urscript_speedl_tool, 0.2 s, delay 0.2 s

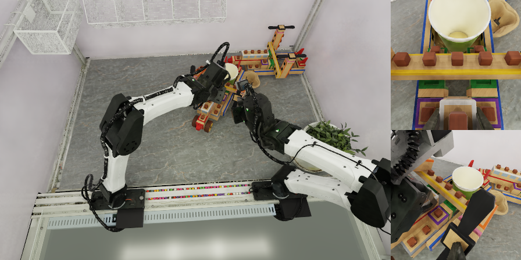R 146 642 465, -20 41 89, 95 -15 28, 0. L 68 697 550, 29 73 62, 90 1 -43, 31. Camera 844, -2 88 47, 100 2 0

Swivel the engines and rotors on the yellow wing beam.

speedl(in_tool([0.061, 0.056, 0.027, 0.15, -0.29, 0.23]), a=5) # right
rq_move(255) # right
speedl(in_tool([-0.003, -0.001, 0.000, 0.00, 0.00, 0.00]), a=5) # left
rq_move(255) # left
